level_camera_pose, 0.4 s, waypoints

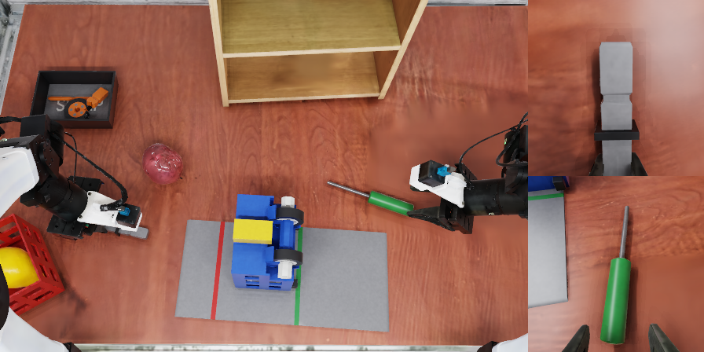R 268 805 279, -71 68 19, 24 -1 97, 45. L -283 841 247, 25 96 -7, -23 -1 -97, 18. Camera 855, 0 93 37, 100 0 0
R567701320429568519524499597045 L429710312525596493477499403018

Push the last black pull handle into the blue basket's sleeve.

R567701320429568519524499597046 L453683323522598496491498400000
